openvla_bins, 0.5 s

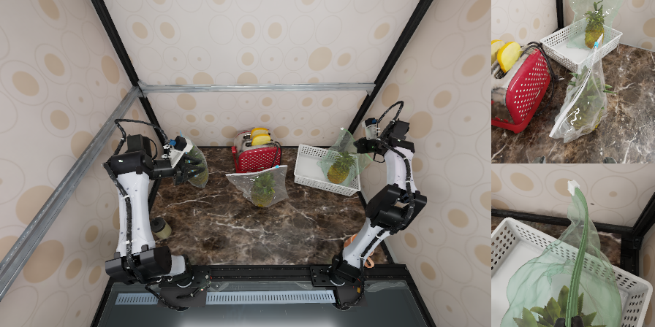R 528 -95 877, -14 -18 97, 99 -11 13, 5. L -159 7 633, 83 -7 55, 44 69 -58, 35. Camera 886, 0 -64 -77

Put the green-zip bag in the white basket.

132 135 136 128 129 128 0 128 128 128 128 128 128 97
